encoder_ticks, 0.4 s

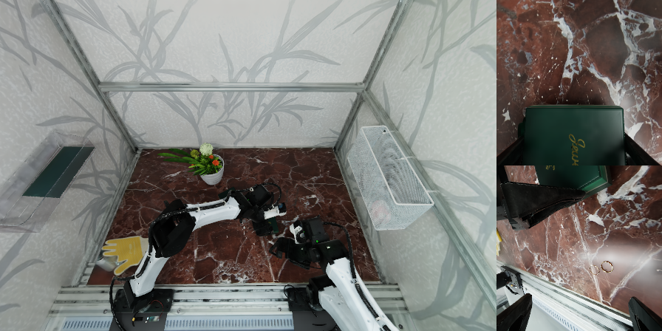R joints 13 41 27 -54 -30 30, 130 -188 87, 18 56 -81, -15 -80 -58, 95. L joints -54 128 96 -30 14 23, 278 -151 38, 6 -51 -86, -99 -16 2, 85. Camera -115 -59 905, 63 -1 -77, -1 -100 0
2196,2519,2353,1432,1707,2395,95,1436,3506,3144,1701,2203,2307,85

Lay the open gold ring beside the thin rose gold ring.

2196,2519,2353,1432,1707,2395,95,1435,3508,3149,1684,2182,2317,82
